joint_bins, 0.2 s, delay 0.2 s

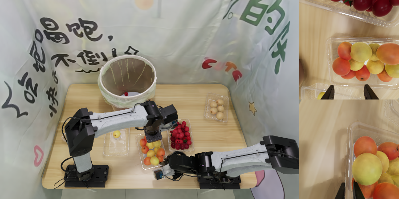R joints 88 63 16 -3 10 -31, 38 -45 37, 19 62 -76, 86 26 44, 13. L joints -65 103 83 -68 -3 8, 153 7 112, 6 -1 -100, -96 -29 -6, 43. Camera -152 21 898, 54 0 -84, 1 -100 1

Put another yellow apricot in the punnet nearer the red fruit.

128 128 128 128 128 128 26 127 132 133 127 130 127 113
